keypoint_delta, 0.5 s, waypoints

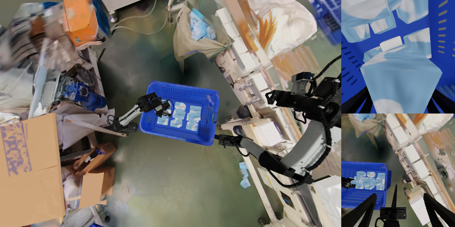R 498 569 152, 7 87 49, 99 -1 -13, 94. L -164 1167 159, 1 100 -2, -49 -1 -87, 86. Camera 1753, -6 99 12, 100 7 0

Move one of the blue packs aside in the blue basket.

L505488505526500533490498466
